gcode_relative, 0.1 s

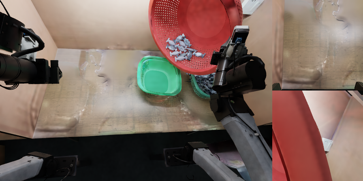R 344 -381 434, 88 -41 24, -47 -79 38, 20. L 274 253 325, 49 -2 -87, 1 -100 2, 92. Camera 8 13 706, 46 -13 -88, -7 -99 11

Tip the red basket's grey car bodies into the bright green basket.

T1 G91 G1 X-5.8 Y8.7 Z-1.4 A-2.3 B-1.9 C1.4 S0.0
